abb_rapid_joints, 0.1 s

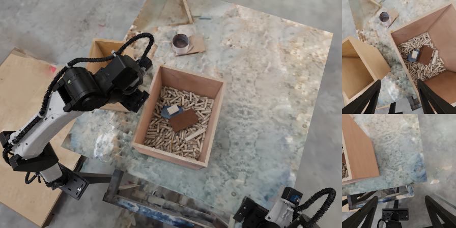R joints -12 76 98 -84 -6 -10, 271 -341 316, 48 0 -88, -1 -100 0, 94. L joints -26 112 137 -87 -9 -12, 397 135 314, 48 -6 -87, -19 -98 -4, 72. Camera 219 -90 942, 25 14 -96, 50 -87 0
T_ROB_R: MoveAbsJ [-12.5,76.4,98.3,-84.3,-5.8,-10.4], vmax, fine, tool0;
T_ROB_R: g_MoveTo 94.0;
T_ROB_L: MoveAbsJ [-26.5,112.2,137.0,-86.9,-9.3,-12.0], vmax, fine, tool0;
T_ROB_L: g_MoveTo 72.5;

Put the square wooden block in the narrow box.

T_ROB_L: MoveAbsJ [-34.4,118.5,139.7,-84.1,-7.3,-7.9], vmax, fine, tool0;
T_ROB_L: g_MoveTo 73.6;
